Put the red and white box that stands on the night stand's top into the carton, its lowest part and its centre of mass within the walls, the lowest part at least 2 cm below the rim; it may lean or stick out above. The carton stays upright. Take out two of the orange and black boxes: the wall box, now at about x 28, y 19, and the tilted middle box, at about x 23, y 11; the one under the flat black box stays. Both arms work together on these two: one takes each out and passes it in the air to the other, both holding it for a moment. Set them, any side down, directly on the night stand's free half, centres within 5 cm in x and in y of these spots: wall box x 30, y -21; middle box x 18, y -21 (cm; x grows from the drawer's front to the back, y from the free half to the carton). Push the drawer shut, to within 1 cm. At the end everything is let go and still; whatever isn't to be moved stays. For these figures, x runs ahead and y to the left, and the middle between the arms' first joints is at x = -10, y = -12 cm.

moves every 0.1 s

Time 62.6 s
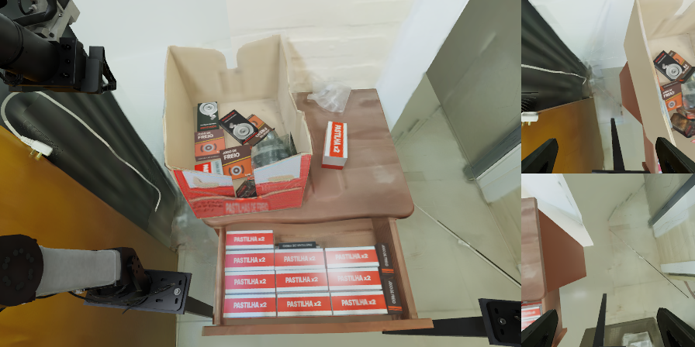C560 R647582326502588547599504489092 L428586343503588548600498497092

R473511505498500501500 L517500498501507500500
R445522510497500502500 L535499497502515499500
R428533516494502502500 L546498497504520499500
R430536518493507502500 L548495499505521498500
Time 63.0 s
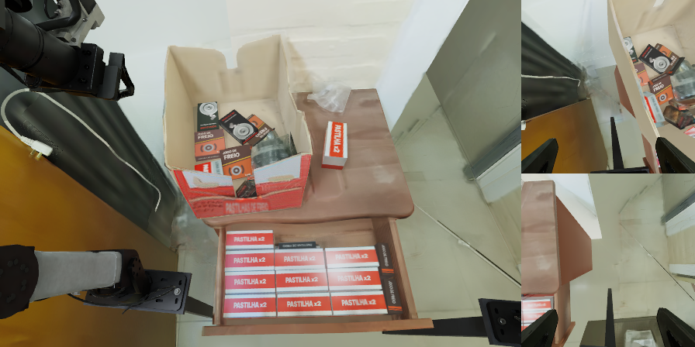C560 R627591330496591541600505498092 L437587341510588547599498484092

R435535520494511501500 L549500504504522498500
R436536520494512501500 L551505507501522497500
R434529521496512502500 L551505506501523497500
R432523522499511503500 L552503504502523497500
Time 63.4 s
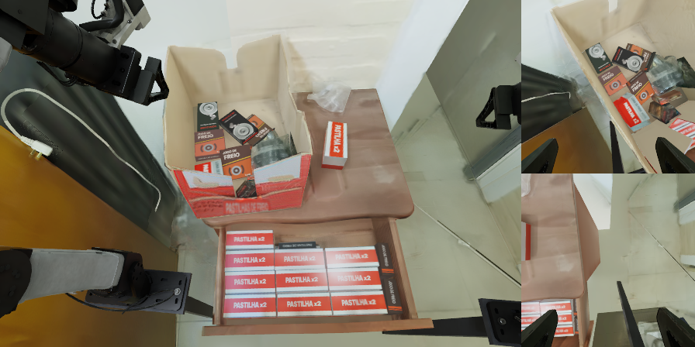C560 R603605336498595532600504495092 L452588342521587545592497462092

R430521525500511503500 L552496503505523497500
R428518526501510504500 L553491502506523497500
R427520526500509505500 L552492502505523497500
R426522525499508505500 L553492502505524496500
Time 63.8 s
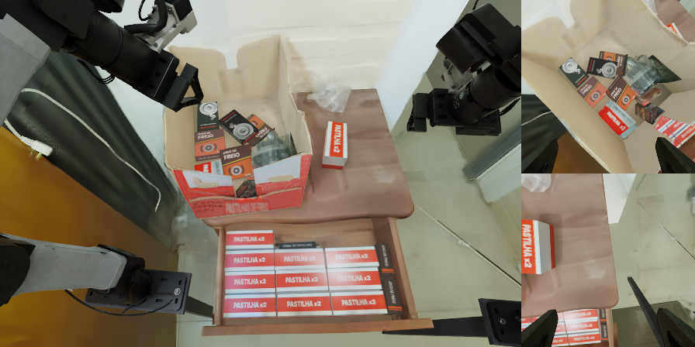C560 R578616342498596526599505490092 L468589342532586540582497442092

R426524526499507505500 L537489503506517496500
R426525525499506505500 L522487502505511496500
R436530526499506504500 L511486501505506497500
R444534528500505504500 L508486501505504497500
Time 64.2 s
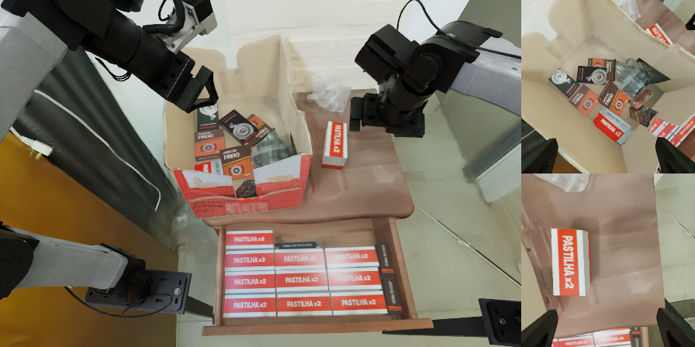C560 R556628351497597524599507486092 L473590341536585538576496435092

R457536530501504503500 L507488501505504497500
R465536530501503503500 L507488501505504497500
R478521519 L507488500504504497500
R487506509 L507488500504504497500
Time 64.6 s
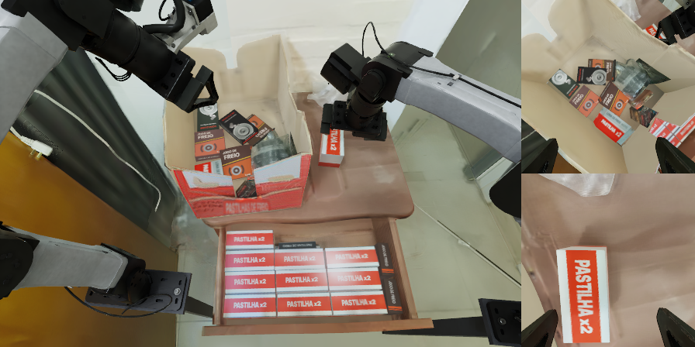C560 R547642359498597522598506483092 L473589342536585538576496435092

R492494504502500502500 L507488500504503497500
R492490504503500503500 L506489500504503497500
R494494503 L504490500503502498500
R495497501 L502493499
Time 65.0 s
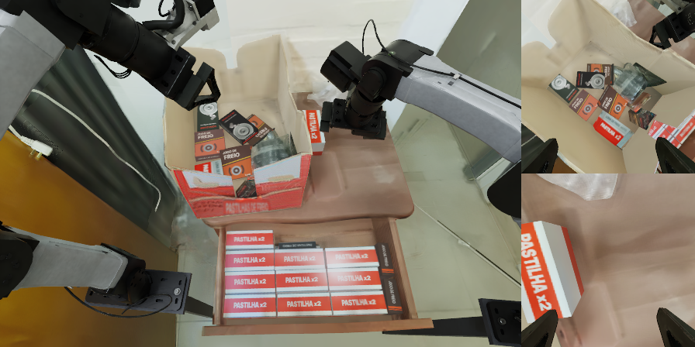C560 R546640359497597523598508482092 L474587342539583539574497433092

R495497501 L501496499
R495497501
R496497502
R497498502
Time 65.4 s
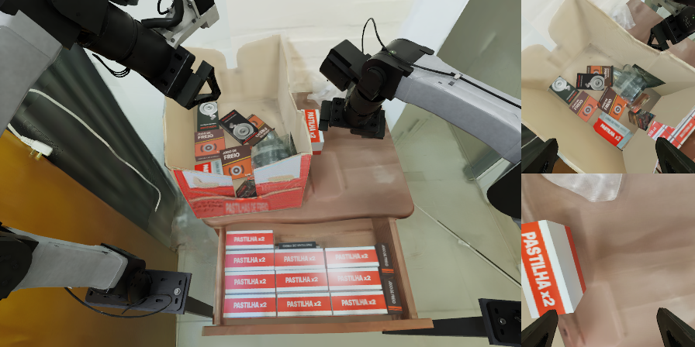C560 R545639360495597525598509483092 L474587342540583540574497433092

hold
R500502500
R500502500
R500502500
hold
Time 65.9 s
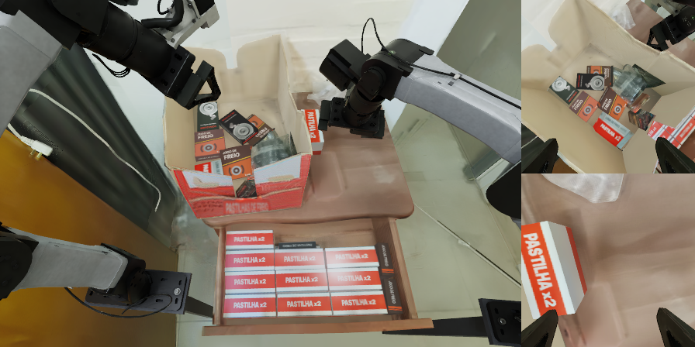C560 R545640360495597525598509483092 L474587342540583540574497433092

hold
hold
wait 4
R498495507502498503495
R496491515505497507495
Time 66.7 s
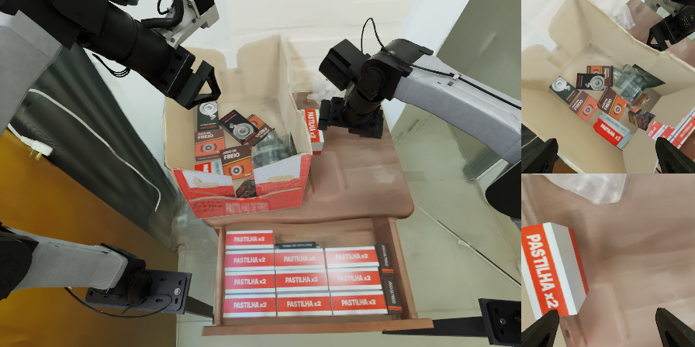C560 R544639361493596527598512483089 L474587342540583540574497433092

R490492519507494509493
R489497516506492508495
R489505513505491506493
R487511513504490506495
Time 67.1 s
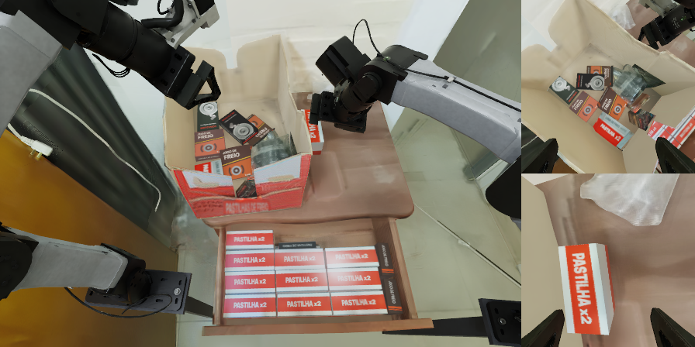C560 R535639367479592535597525492080 L475587342540583540574497433092

R486508512504489506493
R485505511505489506495
R494509506502492502500
R503514500499495499500
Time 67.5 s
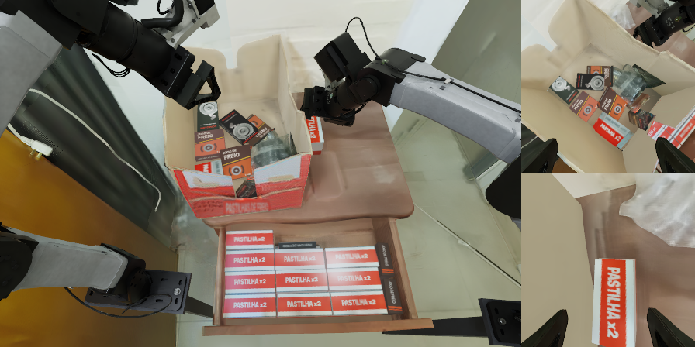C560 R529637371468586539594534502074 L475587342540583540574497433092

R507515499498497497500
R508513499497498497500
R508509500498499497500
R508509500498499498500
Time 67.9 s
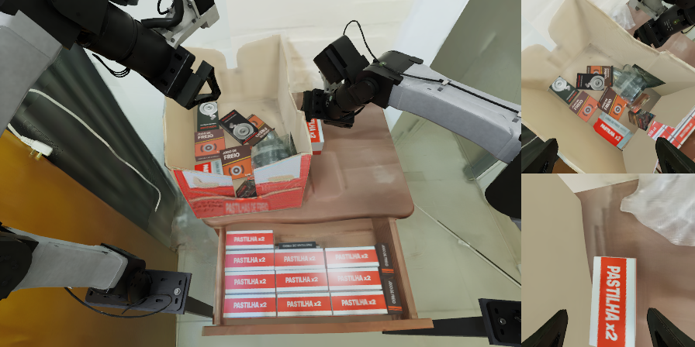C560 R529639370468587538594533504074 L475587342540583540574497433092

R507508501
R507507501
R503502501
hold
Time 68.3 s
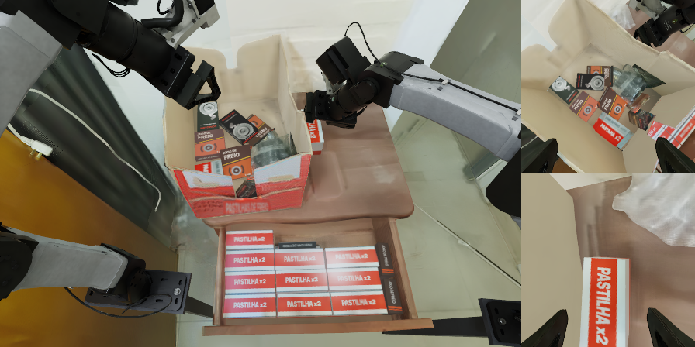C560 R531641371469588536595532503074 L475587342540583540574497433092

hold
hold
hold
hold
R499498500
R499498500
R499498500
hold
R499498500
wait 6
R497502506501500501500
R494505511502500501500
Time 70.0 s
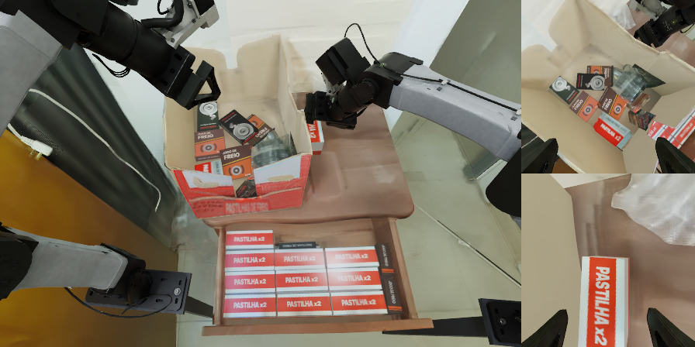C560 R530641371469588536595532503074 L474587342540583540574497433092

R492511514
R493518515
R495520513
R495517512
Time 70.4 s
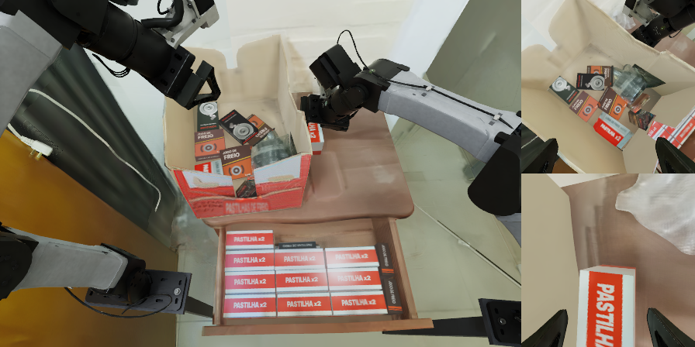C560 R528647374469588536595532503074 L474587342540583540574497433092

R496513512
R496511512
R498507510
R499504508
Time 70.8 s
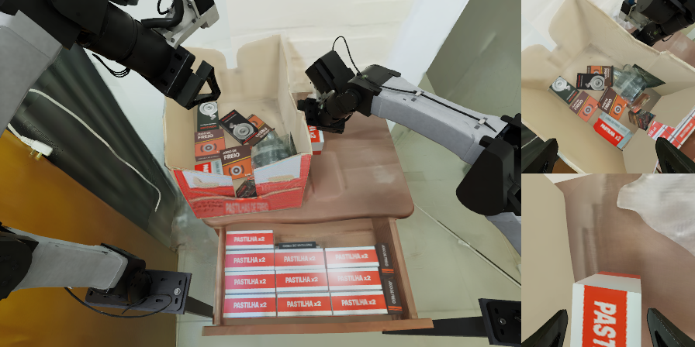C560 R527651375469588536595532503074 L474587342540583540574497433092

R500501507501500500460
R500498507501500501460
R501500505501500500476
R502504504500500500479
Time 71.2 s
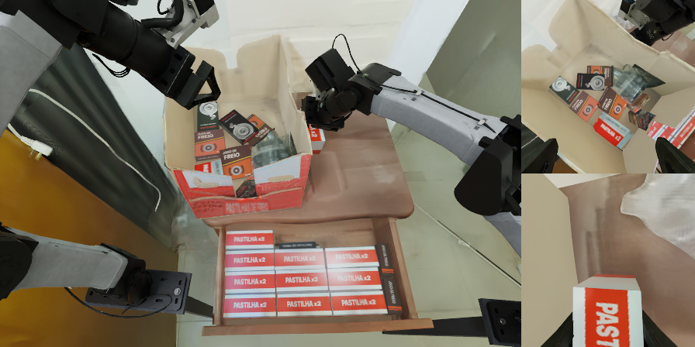C560 R526650376468587537594533504050 L474587342540583540574497433092

R502504504500500500480
R502504504500500500480
R502505502
R503505501
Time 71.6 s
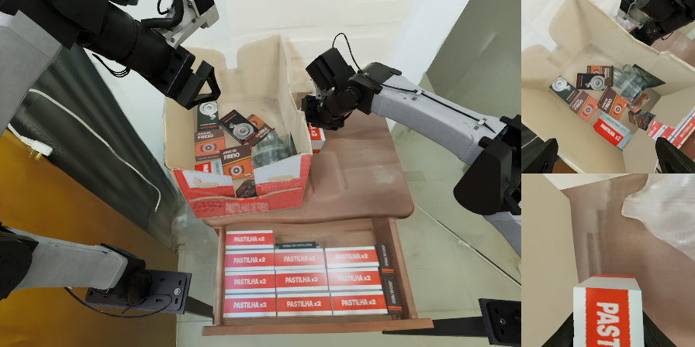C560 R526650376468587537594533504049 L474587342540583540574497433092

R503506501
R503506500
R506494496
R509482492
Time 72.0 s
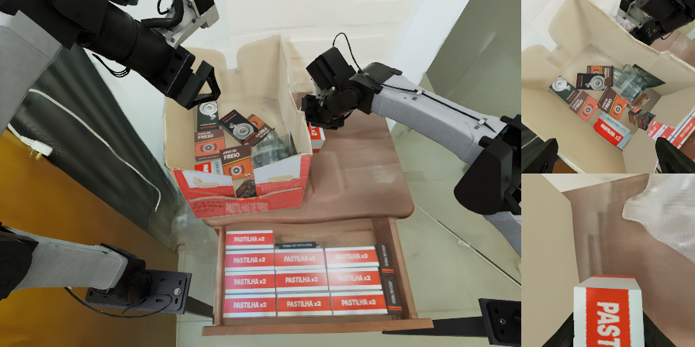C560 R526650377467587538594534505049 L474587342540583540574497433092

R511476490
R513471487
R515468486
R516464485
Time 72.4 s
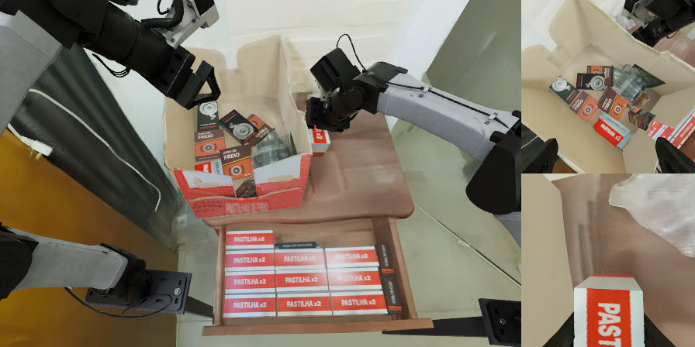C560 R530650373470589535595531504048 L474587342540583540574497433092

R518458485501501501490
R519452485
R512452491504500503490
R505452496505500504490
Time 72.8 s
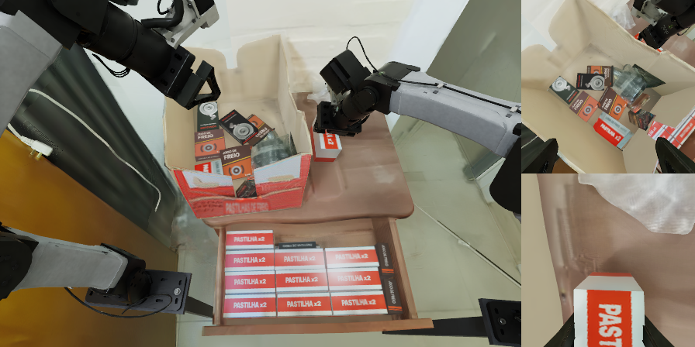C560 R536649369473591531596527502047 L474587342540583540574497433092

R498453499506500505490
R496452499506500505490
R496452499507500506490
R495451500507500506490
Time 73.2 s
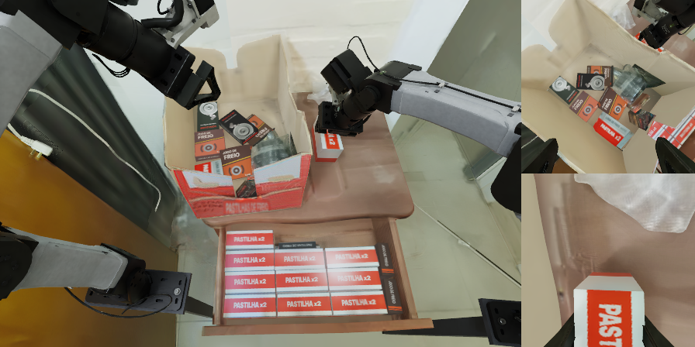C560 R537648369474591531596527502047 L474587342540583540574497433092

R495453500507500506490
R495460501506500505490
R496472500504500504490
R498486501
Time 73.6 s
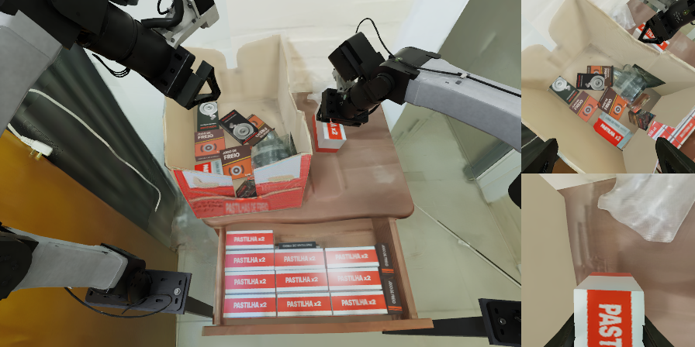C560 R536638369470588536595531503047 L474587342540583540574497433092

R498496500
hold
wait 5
R507481498504504507490 L511499502507500494500
R515463495507507514490 L521497503513499489500
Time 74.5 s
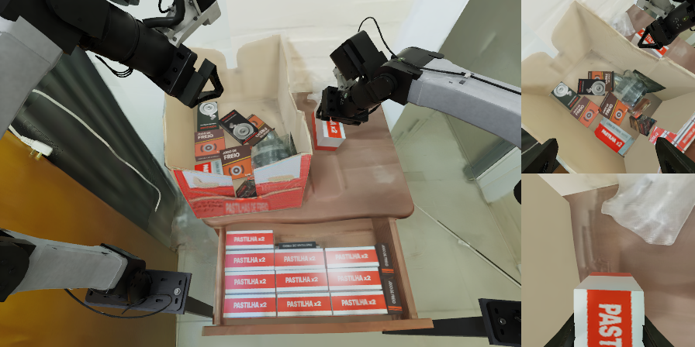C560 R536636369467586539594535503047 L477585343543578545573499432092

R523448492508511520490 L527501503514499486500
R526439493509514525490 L529506506512497485500
R526448500509516527490 L530511510510497486500
R524464501506516527490 L530515511509496486500
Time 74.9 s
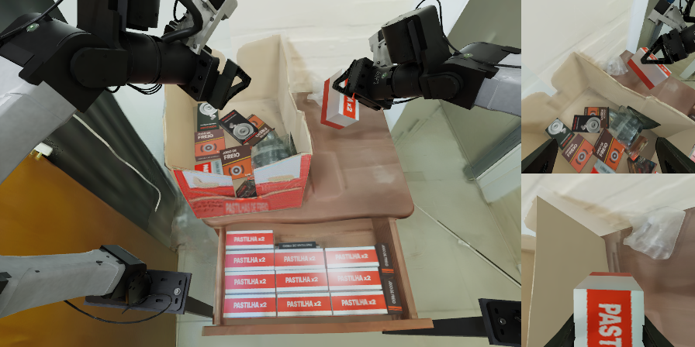C560 R542611369451564559579561500047 L489583347557556560573500431092

R521478503504516526490 L529514512510496486495
R518484503503515526490 L528513512510496486495
R516481504503515527490 L529520514509496488500
R517476505505516528490 L531528517508495490500
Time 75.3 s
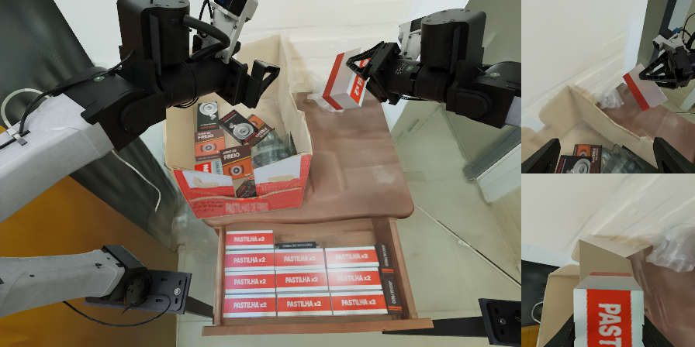C560 R546600371444540572557582498047 L502582352566531569573498431088

R506482506504516527490 L531529517508495490500
R496493507503516526490 L529529517508495490500
R490490510504518527490 L527521515510495489500
R484485511506518528490 L527516515511496488496
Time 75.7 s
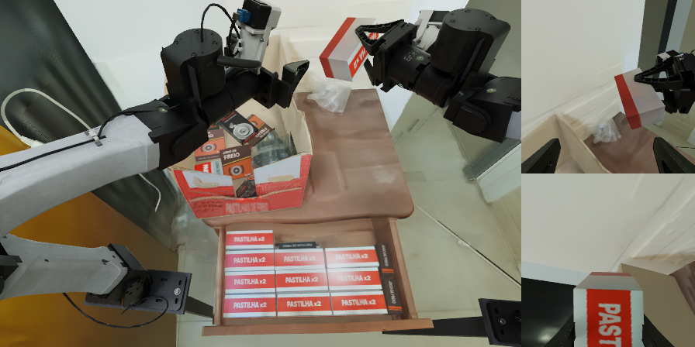C560 R545585373447511584526596504047 L514582356568505573573497432087

R475492514505519528490 L516517511505496494500
R470497520505520527490 L505519507499497500500
R480505517502516518490 L499513504498497501500
R494510511499511509490 L499509502
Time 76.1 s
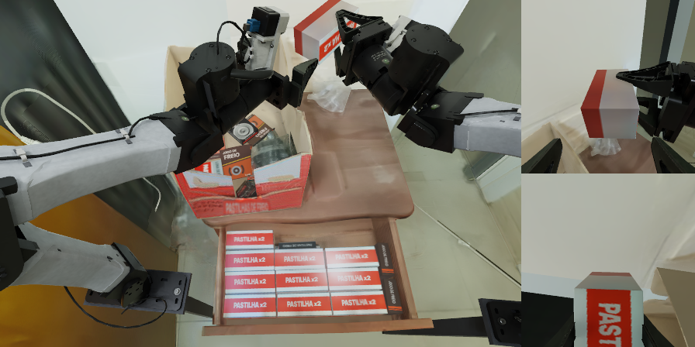C560 R535581375459493591503600509047 L517583358567500575575496434084

R504510509498508504490 L499510502
R504507509500505503490 L500510502
R502508508500503502490 L500510502
R500510507 L500511502
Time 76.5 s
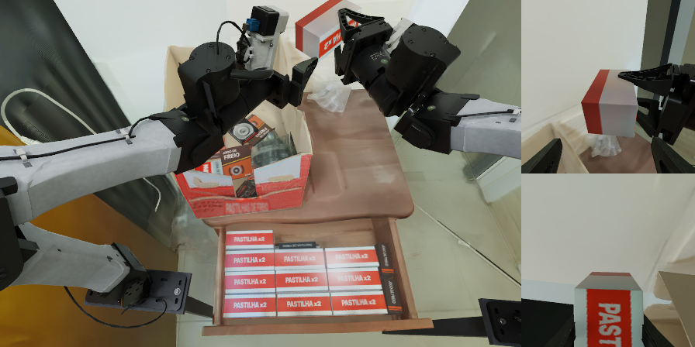C560 R536581376463491593500600509047 L517583358566500575575496434084

R499511506 L500511501
R499508504 L500509501
R500503502 L501505501
R501498501
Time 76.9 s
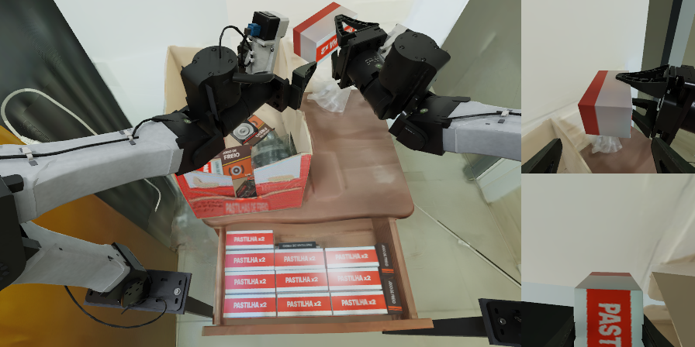C560 R536584377464493593501600508047 L517586359566502575575496435084

R501497501
R501498501
hold
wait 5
R490500491500498500490 L498499501500502498500
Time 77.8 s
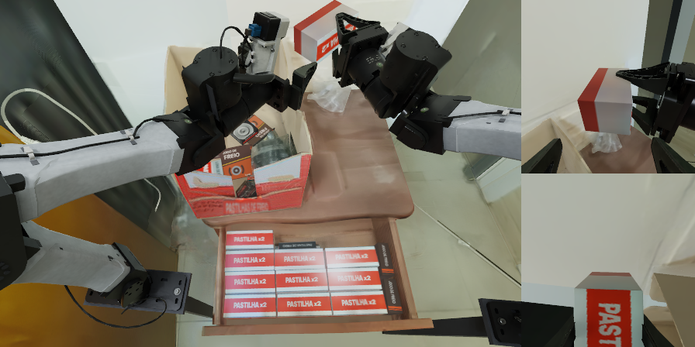C560 R536583377464492593500600508047 L517586359566501575575496435084

R481500484500496500490 L497499502500504497500
R474500478500494499490 L497502503500503497500
R469500473500492499490 L498504502499503499500
R469500473500492500490 L498505502
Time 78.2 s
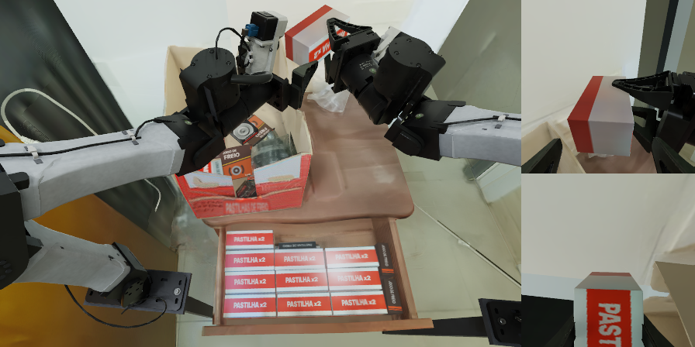C560 R531583373460492591500600508047 L517585358567498574574494433084

R474500476500493500490 L497503502
R483500484500496499490 L497503502
R489500490 L496503503
R493500493 L497503502
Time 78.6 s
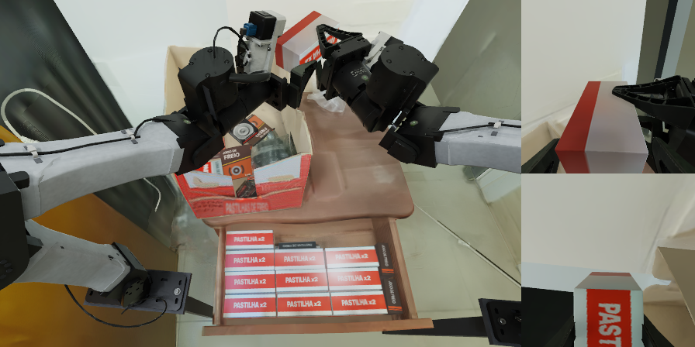C560 R527583369457492590499600509047 L517585359568498574573494432084

R494500494 L499502500
R494501494 L500502500500501501460
R494501494 L500501500500500500460
R495501494 L499500500500500500473
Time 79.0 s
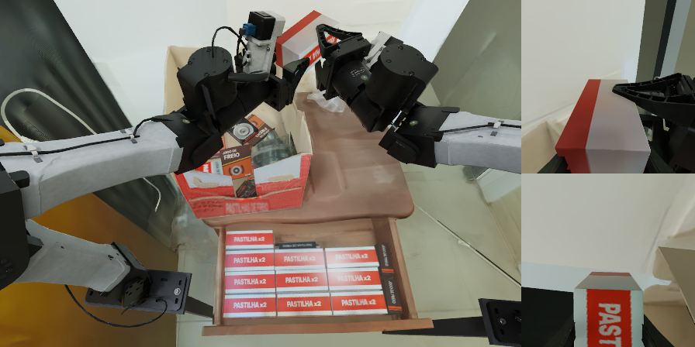C560 R526583369457492590499600509047 L517585359568499573573494432057

R495501494 L499501500500500500479
R495501495 L500501500500500500479
R496501495 L500500500500499500479
R496500496
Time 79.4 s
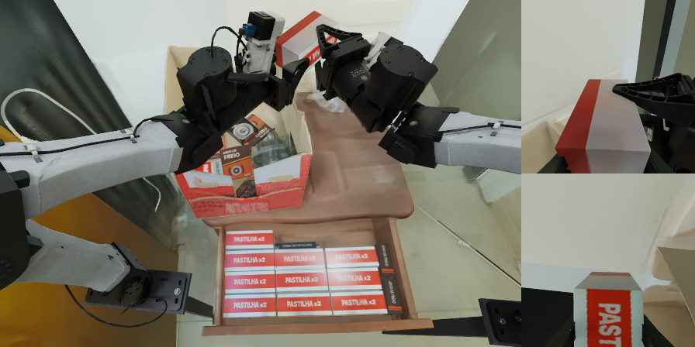C560 R526583369458492590500600508047 L517586359569499573572493431057

R496500496
R496500496
R496500496
R497500496
R497500496
R497502496500498500540 L498498501
R497503496500498500540 L499497501
R500506496500499499530 L499493501
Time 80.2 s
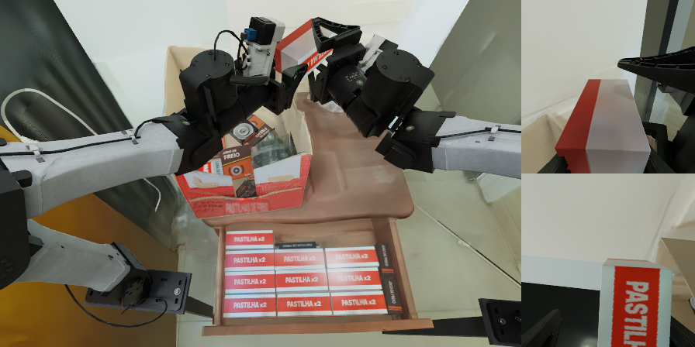C560 R523582366455491589499600509087 L516589359568503573573493432057

R509509503499501499506 L500483500503500498490
R513511500 L501482500503501497490
R515512495 L501481500503501497490
R526516469499500495500 L489482502496503507490
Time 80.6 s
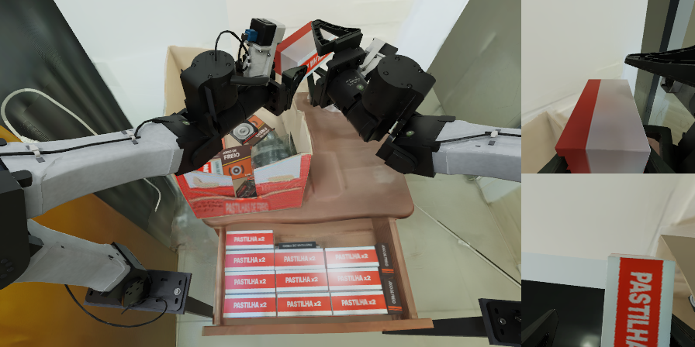C560 R524584363454491588499600509091 L516591359568508572573493432057

R538519447500500492500 L476481504490505517490
R539519438504496482490 L466480510487506523490
R538515442508493474490 L463473518490506523490
R532538453509492463487 L473455515494511520490
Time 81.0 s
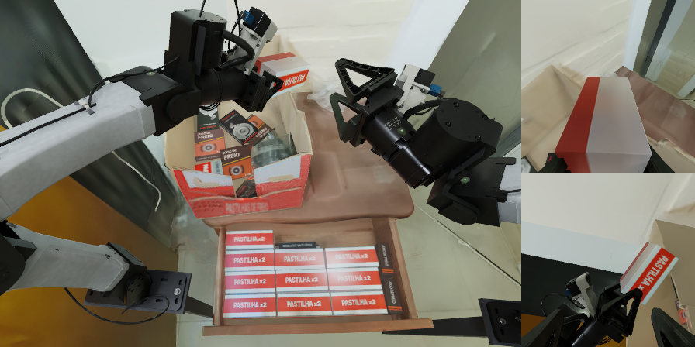C560 R532582339444492583510598517080 L503599359561551561572495431057

R524561457508490455491 L470464516494511522490
R519569456508488451487 L473472515496515524490
R520563455509487453491 L472482516497517526490
R521557454510486454488 L475484521501521525490
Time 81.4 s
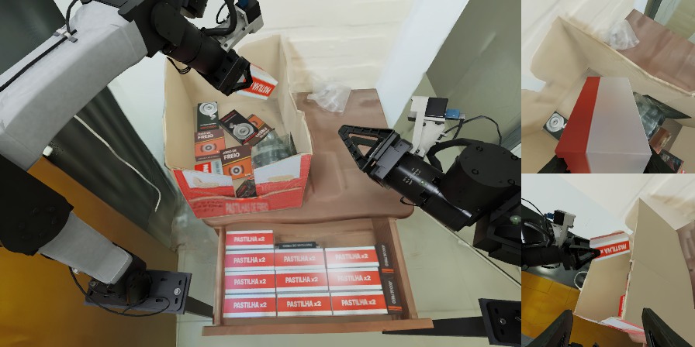C560 R534594321432513572547583530063 L488602361542582539566502425057

R522556454510486455491 L476485524504523525490
R523557455511486455487 L475492526507524526490
R524558456511487456491 L473501528507525528490
R523554458512488457488 L470509528506525530490
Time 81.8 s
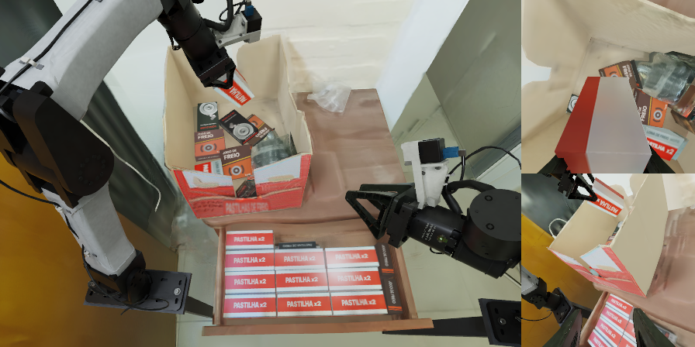C560 R536605300427536558567553552046 L478608366522594526545514412057

R523549461513490458491 L467513529505524531490
R524554463514490456487 L465527530503521528490
R523556465514491456491 L463538530501519526490
R522549467515491458488 L467543529500514519490
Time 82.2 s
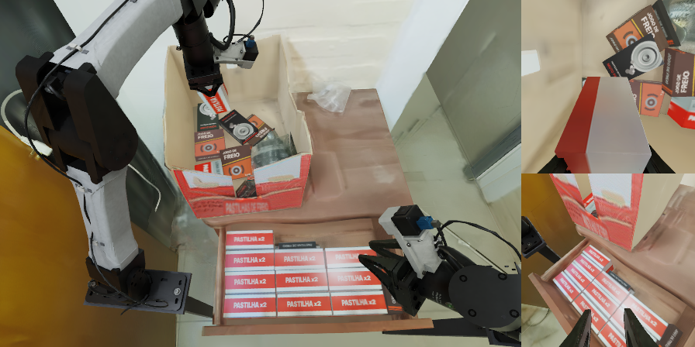C560 R539620279438562548569513571029 L466621374498598521522521405057

R522546467515492459491 L472546525498510514490
R522541468516492461487 L482527516499506508490
R520538468516492464491 L492507510501504504490
R520540468515492464490 L499491507504503501490
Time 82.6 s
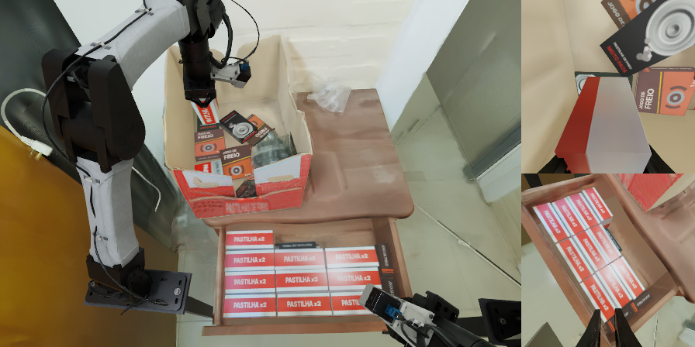C560 R544632260461579547549475584012 L460633377489598516514517403057

R519541468515492465493 L501487507505502499490
R517548469514492466495 L502485507506502498490
R516554471514492466500 L502483508506501498490
R515566474514492465496 L502481507506501498490
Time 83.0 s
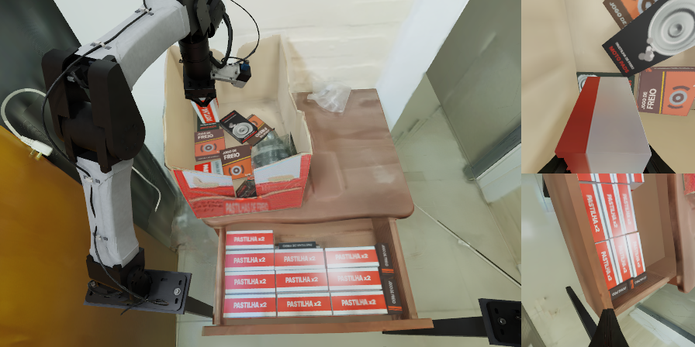C560 R547647242483583553518450585001 L460633378490598517514518403057

R514575476513491464500 L502480507506501498490
R513555491510496475500 L502480507506501498490
R513531507507500485500 L502480507506501498490
R510510516505503493500 L502480507506501498490
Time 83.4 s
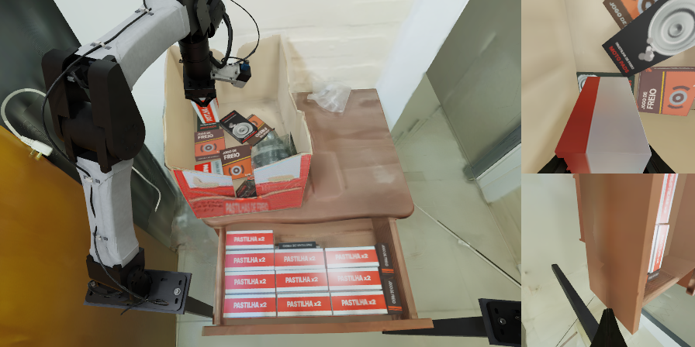C560 R549662233496582557499443582000 L460633378489598517514518403057

R508506518505504495500 L502480507506501498490
R510507520505504495500 L502480507506501498490
R510507520505504495500 L502483506505501498490
R509508517505503495500 L501487503504500498490
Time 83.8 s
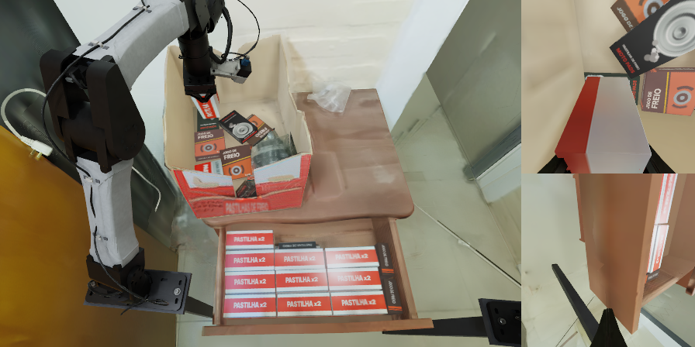C560 R549662234497582557499443582000 L461631379491598520513521403057

R509508516505503495500 L500490501503500499490
R507506512504502497500 L500492500
R505503508503501499500 L500496500
R502500504
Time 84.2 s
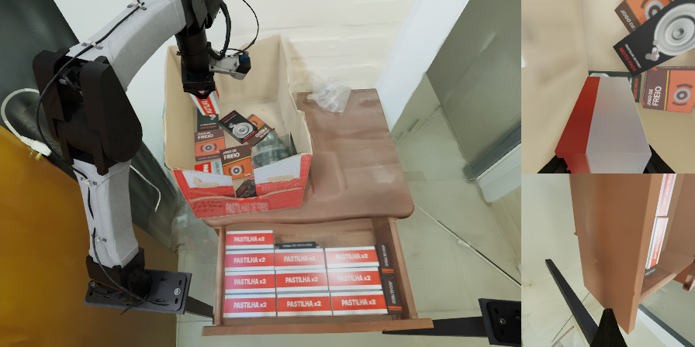C560 R551664237501580560498440580000 L461628379491597522513523404057

R500500502
hold
hold
hold
